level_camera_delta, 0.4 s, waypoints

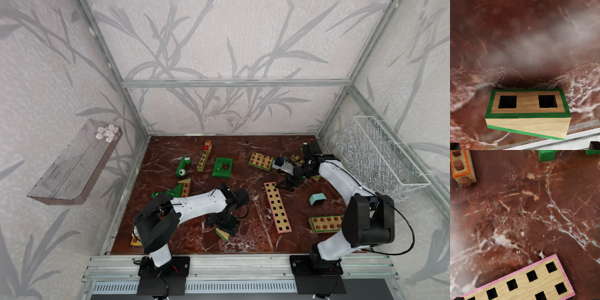R 242 737 441, -64 75 17, 29 3 96, 84. L -19 826 242, -7 98 -17, 93 0 -38, 84. Camera 886, -1 77 64, 100 1 0

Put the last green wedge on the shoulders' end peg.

R500500500500500500499 L506536501502500497501
